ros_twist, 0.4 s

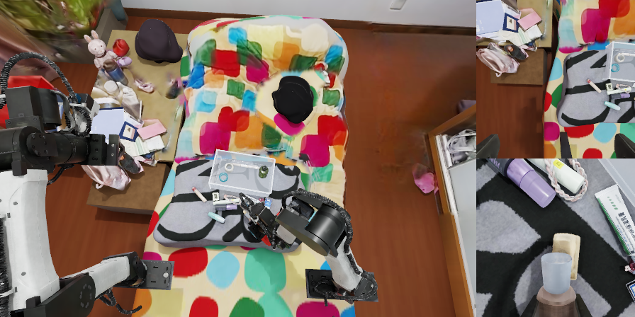R 205 -50 36, 31 36 -88, 74 -67 -1, 25. L 276 352 478, 45 -1 -89, -1 -100 0, 94. Camera 26 17 1016, 41 1 -91, 5 -100 1

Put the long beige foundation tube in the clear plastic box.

right_twist: {linear: {x: 0.006, y: 0.004, z: 0.016}, angular: {x: 0.02, y: -0.03, z: -0.01}}
right_gripper: {position: 0.015}
left_twist: {linear: {x: 0.000, y: 0.000, z: 0.000}, angular: {x: 0.00, y: 0.00, z: 0.00}}
left_gripper: {position: 0.094}
